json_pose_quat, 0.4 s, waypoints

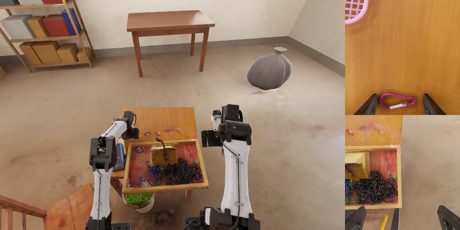R 273 -278 302, 48 0 -88, -2 -100 -1, 95. L 539 174 1, 30 1 -95, -1 -100 -2, 61. Camera -114 -64 876, 70 -4 -72, -7 -100 0
{"right": {"position": [0.273, -0.278, 0.302], "rotation": [0.001, -0.969, 0.011, -0.248], "gripper": 0.095}, "left": {"position": [0.539, 0.174, 0.001], "rotation": [0.007, -0.988, 0.008, -0.151], "gripper": 0.061}}

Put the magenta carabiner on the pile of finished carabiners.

{"left": {"position": [0.535, 0.177, -0.014], "rotation": [0.012, -0.991, 0.005, -0.135], "gripper": 0.051}}
